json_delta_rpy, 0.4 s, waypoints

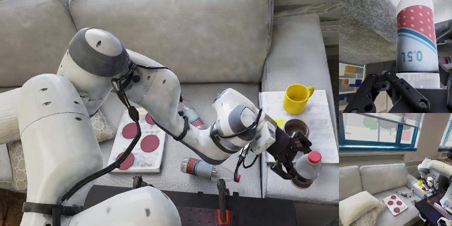R 309 -360 213, -39 -71 -59, 87 -49 2, 66. Camera 0 -212 1069, 48 30 -82, 15 -95 -26

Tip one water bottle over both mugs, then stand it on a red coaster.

{"arm": {"position": {"x": -4.4, "y": 8.4, "z": 113.6}, "rotation": {"roll": 0.9, "pitch": 0.6, "yaw": -0.6}, "grip": 0.31}}
